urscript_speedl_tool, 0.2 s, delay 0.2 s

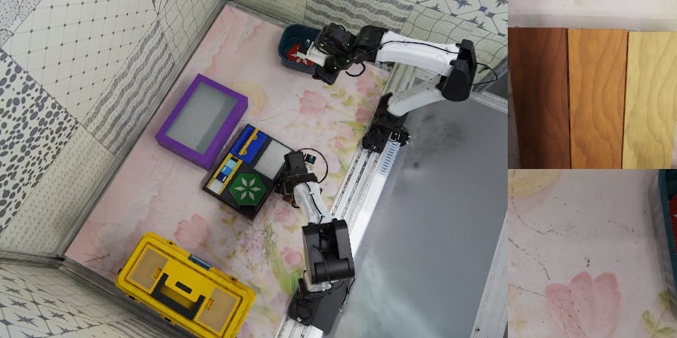R 200 1024 649, -37 91 19, 45 0 89, 5. L 143 1166 300, 8 98 18, 92 0 -40, 87. Camera 1189, 0 95 31, 100 0 0

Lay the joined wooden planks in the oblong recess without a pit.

speedl(in_tool([0.000, 0.003, 0.000, -0.01, 0.00, 0.01]), a=5) # right
rq_move(244) # right
speedl(in_tool([-0.002, 0.002, -0.002, 0.00, 0.00, 0.00]), a=5) # left
rq_move(1) # left
